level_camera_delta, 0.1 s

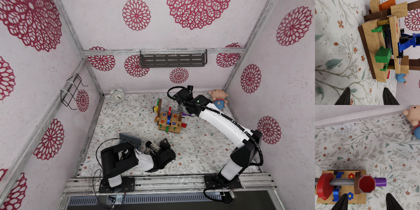R 170 610 505, 15 71 69, 98 0 -22, 45. L 38 830 369, 19 42 89, 34 -87 34, 41. Camera 891, -1 77 64, 100 1 0

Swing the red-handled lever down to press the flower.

R504508512500500500499 L500500500
